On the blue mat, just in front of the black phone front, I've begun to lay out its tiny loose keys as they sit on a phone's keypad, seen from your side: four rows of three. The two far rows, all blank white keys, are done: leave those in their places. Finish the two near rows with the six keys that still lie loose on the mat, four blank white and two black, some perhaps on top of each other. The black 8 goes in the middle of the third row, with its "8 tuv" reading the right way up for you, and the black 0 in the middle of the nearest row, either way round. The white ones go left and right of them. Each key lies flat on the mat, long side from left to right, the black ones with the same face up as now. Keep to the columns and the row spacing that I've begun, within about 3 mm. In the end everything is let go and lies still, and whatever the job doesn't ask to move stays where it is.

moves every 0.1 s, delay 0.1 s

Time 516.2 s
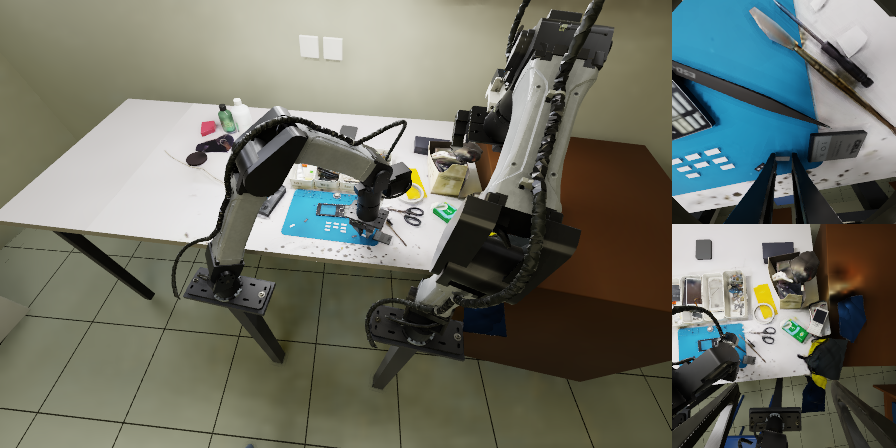C552 R575590357506588547598505479093 L524667362495600501589505455016

L497500500
L498499500
L498500500
L501491501502500498506
L504482503503500495500
L497473504504496493500
L491464506505492491500
L468470505504480493500
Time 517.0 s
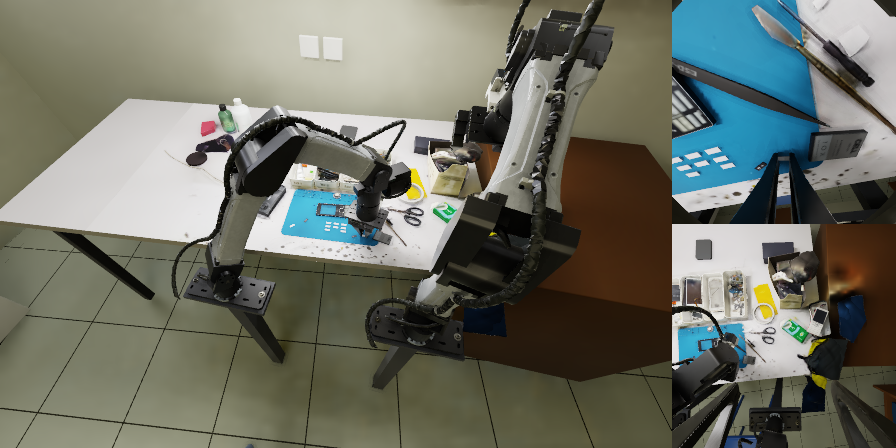C552 R575590357506588547598505479093 L523667361495600501590504457013

L450480507503469494500
L457495506501474498500
L478503505500483500500
L500502505501493499500
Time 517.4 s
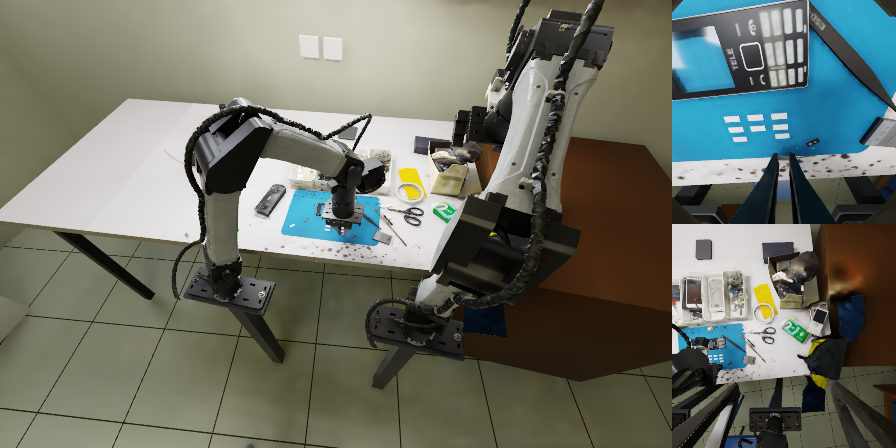C552 R575590357506588547598505479093 L508664361494600499598505480013

L504503503
L502502502501499499500
L502500502
L502498501
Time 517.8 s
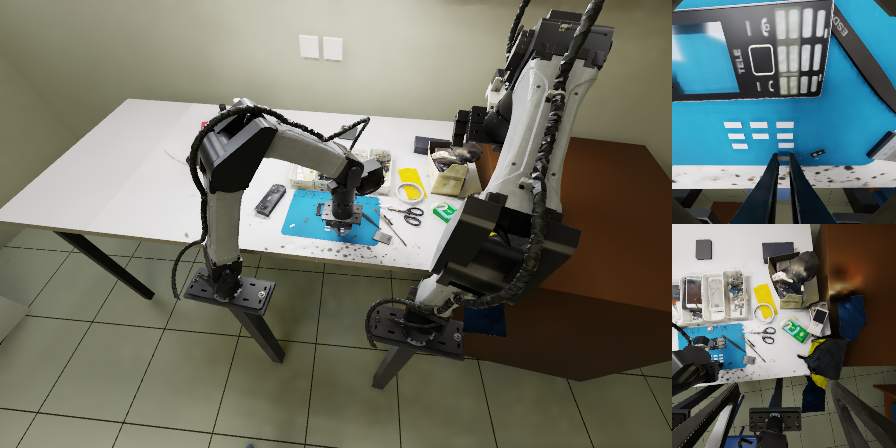C552 R575590357506588547598505479093 L508666362494600498598506484013

L502497501
L501497501
L501497501
L501497501
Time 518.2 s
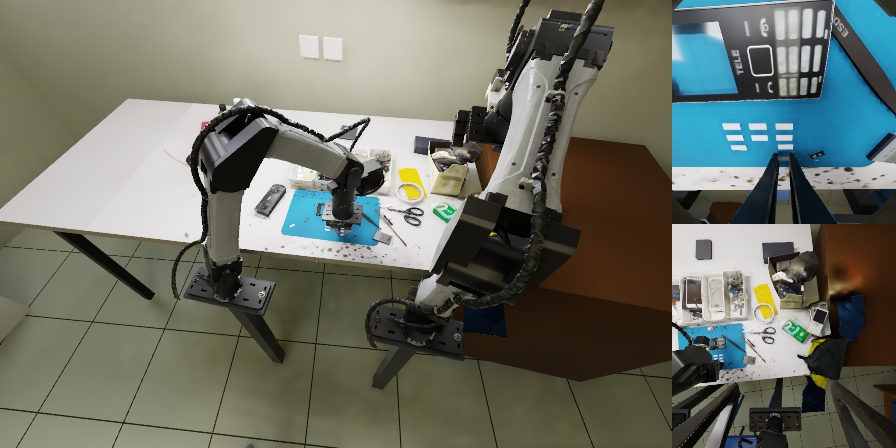C552 R575590357506588547598505479093 L508667362494600498599506484013

L501496501
L501495501
L501495501
L501495501
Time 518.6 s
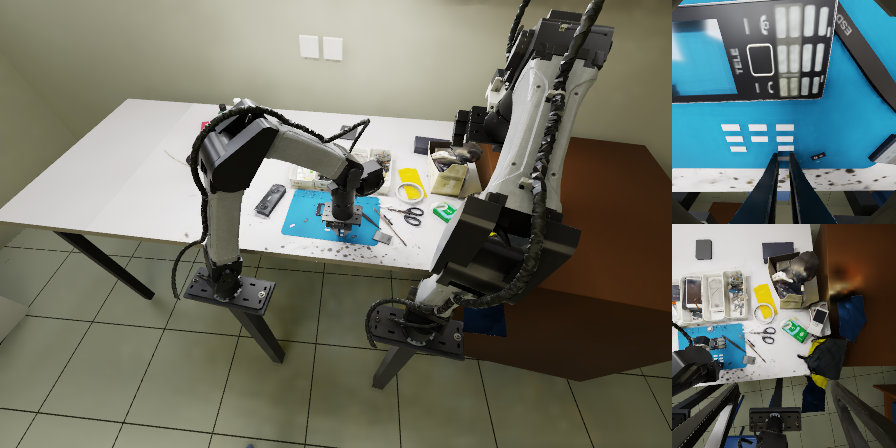C552 R575590357506588547598505479093 L508667362494600499599506484013

L502495502
L502495501
L501497501
L500498501
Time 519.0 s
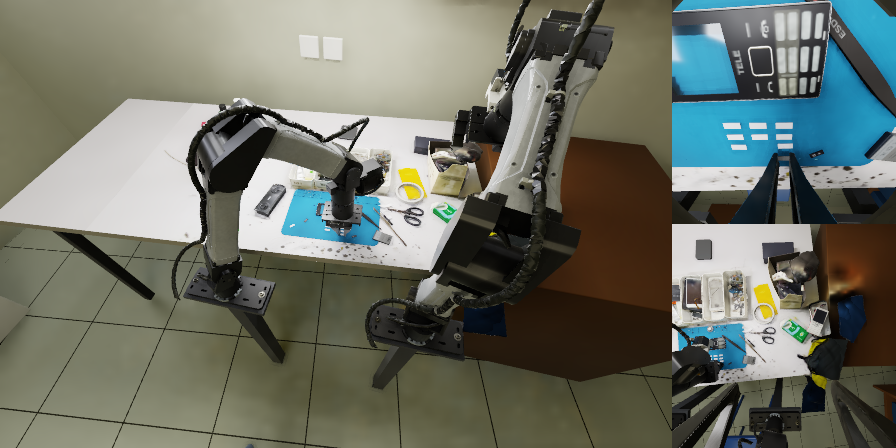C552 R575590357506588547598505479093 L508666362495600499599505484013

hold
hold
hold
L500500501500500501514
L500499501500500501506
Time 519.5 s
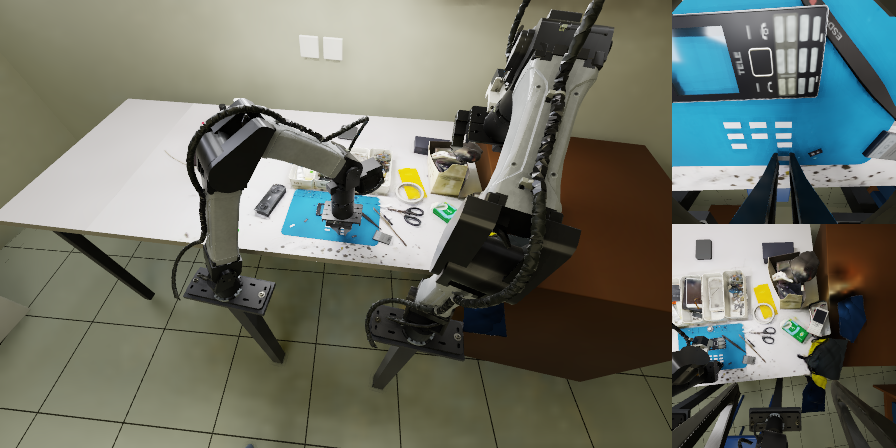C552 R575590357506588547598505479093 L508666362495600499599504484015

L503491502502500498500
L507482504503500495500
L504473507505498492500
L501469509506496491500
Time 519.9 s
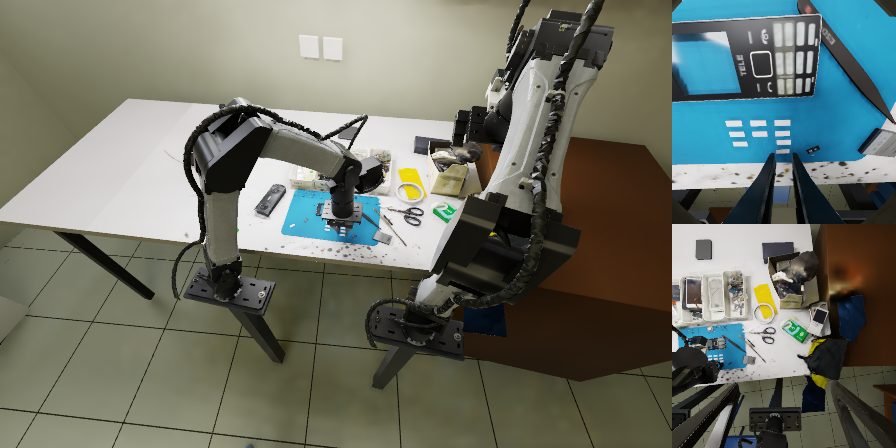C552 R575590357506588547598505479093 L509663363498600501599502484020

L474476518504481493500
L447488526502467495500
L424500528499454497500
L421503524499448496500
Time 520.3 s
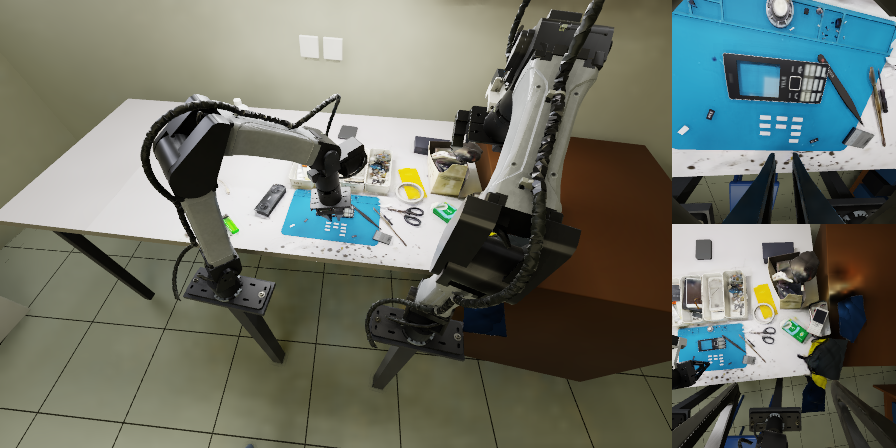C552 R575590357506588547598505479093 L499655368505600506600494504020

L432510513498452497500
L442517507497457499500
L465522501495472502500
L483523498494485504500
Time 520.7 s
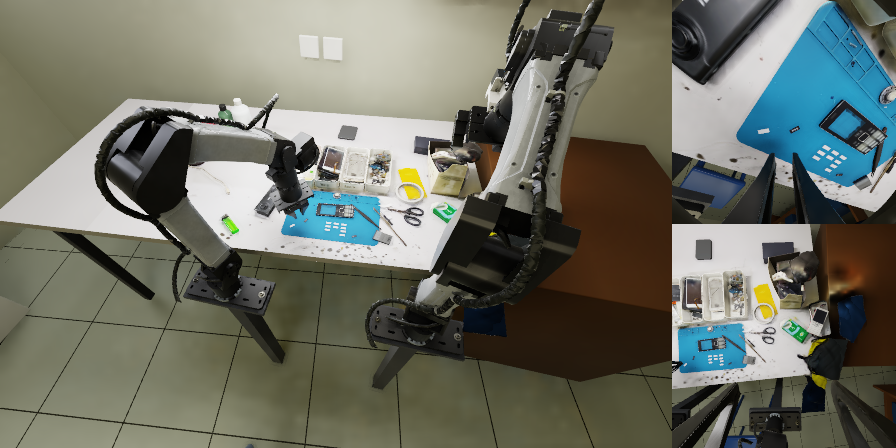C552 R575590357506588547598505479093 L476658372503600505586494550020

L496515499496493502500
L499512499497497502500
L499508499498498501500
L499507499
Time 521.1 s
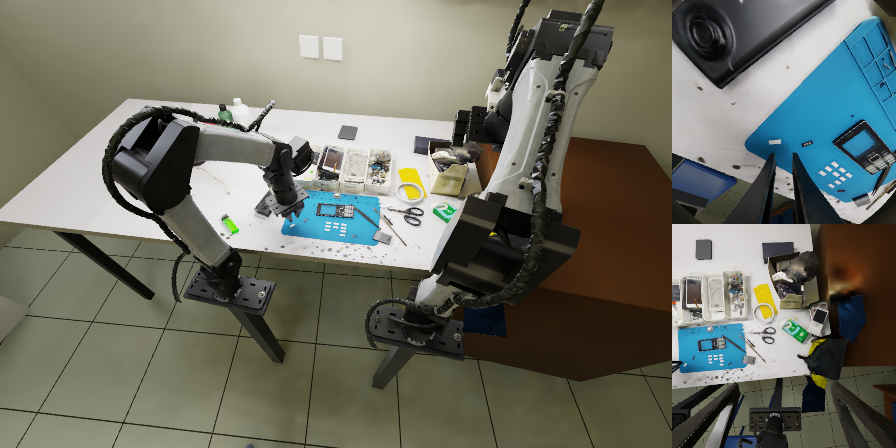C552 R575590357506588547598505479093 L474661373502600504582496557020

L499507498
L499507498
L499507498
L499504499
